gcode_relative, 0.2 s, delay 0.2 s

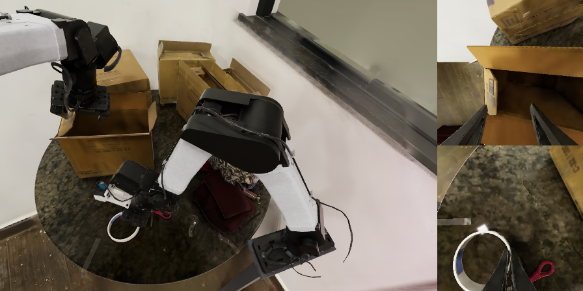R 231 59 30, 22 44 -87, 89 -46 -1, 6. L 422 121 235, 28 21 -94, -3 -97 -23, 69. Camera -65 -1 673, 56 -33 -76, -32 -93 16

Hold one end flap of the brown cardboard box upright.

T1 G91 G1 X5.4 Y-9.5 Z23.3 A-0.2 B0.1 C-1.1 S1.0
T2 G91 G1 X1.2 Y6.6 Z-7.9 A0.0 B-0.1 C0.0 S70.2
